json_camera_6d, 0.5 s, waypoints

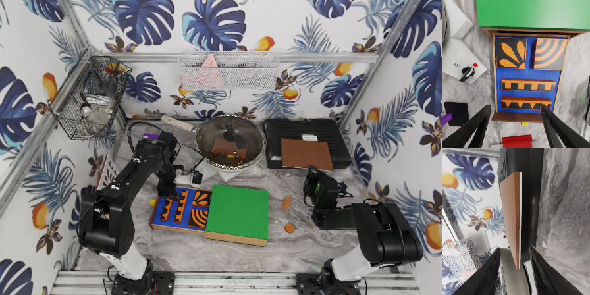R 363 101 943, 10 -55 83, -5 83 55, 45. L -160 154 855, 20 62 76, -8 79 -61, 74. Camera 902, 1 -62 -78
{"right": {"position": [0.363, 0.101, 0.943], "rotation": [0.994, 0.093, -0.058, -0.045, 0.832, 0.554], "gripper": 0.045}, "left": {"position": [-0.160, 0.154, 0.855], "rotation": [0.976, -0.060, -0.209, -0.083, 0.785, -0.614], "gripper": 0.074}}

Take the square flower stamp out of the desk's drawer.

{"right": {"position": [0.363, 0.102, 0.944], "rotation": [0.994, 0.092, -0.057, -0.046, 0.834, 0.550], "gripper": 0.046}, "left": {"position": [-0.092, 0.147, 0.866], "rotation": [0.958, -0.065, -0.278, -0.119, 0.794, -0.595], "gripper": 0.075}}
